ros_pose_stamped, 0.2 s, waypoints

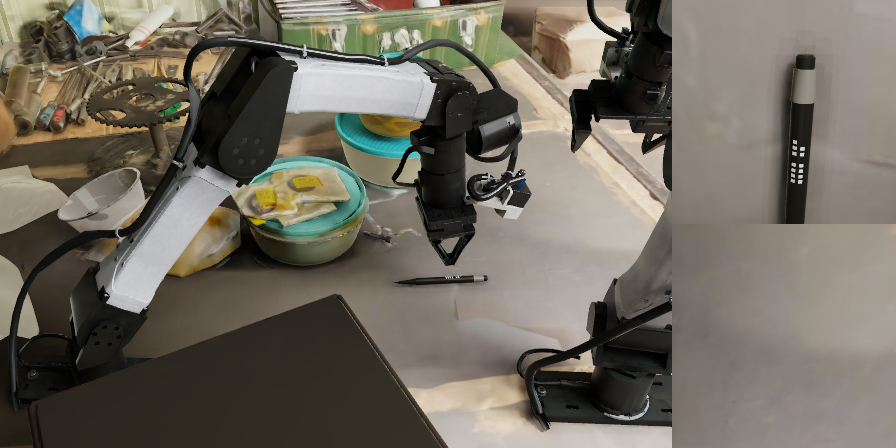R 277 -341 198, 35 0 -94, 0 -100 0, 91. L 212 -122 66, 5 -12 -99, -99 -15 -3, 47. Camera -527 -4 643, 80 4 -59, 5 -100 0
right_pose: {position: {x: 0.2765, y: -0.3407, z: 0.1982}, orientation: {x: -0.984, y: 0.002, z: -0.179, w: 0.000}}
right_gripper: {position: 0.0908}
left_pose: {position: {x: 0.2124, y: -0.1221, z: 0.0656}, orientation: {x: 0.756, y: -0.651, z: 0.059, w: 0.029}}
left_gripper: {position: 0.0471}

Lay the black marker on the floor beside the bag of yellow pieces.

right_pose: {position: {x: 0.2766, y: -0.3406, z: 0.1983}, orientation: {x: -0.984, y: 0.001, z: -0.179, w: -0.001}}
right_gripper: {position: 0.0918}
left_pose: {position: {x: 0.2069, y: -0.1208, z: 0.0298}, orientation: {x: 0.746, y: -0.664, z: 0.043, w: 0.040}}
left_gripper: {position: 0.0464}
